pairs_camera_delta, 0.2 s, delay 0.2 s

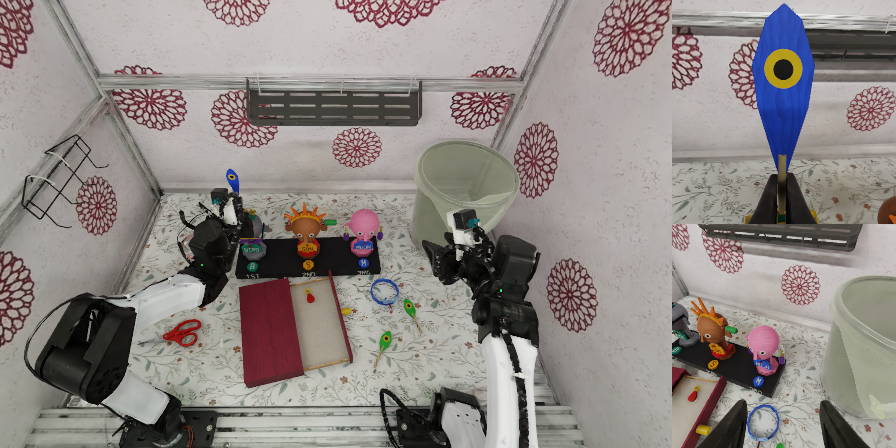R 219 37 722, -37 -47 80, 92 -30 25, 52. L -248 -55 858, 4 -77 64, 100 4 -2, 5. Camera 887, 1 -64 -77

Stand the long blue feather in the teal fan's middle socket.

R: position x=+0 y=+0 z=+0 grip=-1 | L: position x=-1 y=+2 z=+3 rotation rx=-0.7 ry=+0.0 rz=+0.0 grip=-5
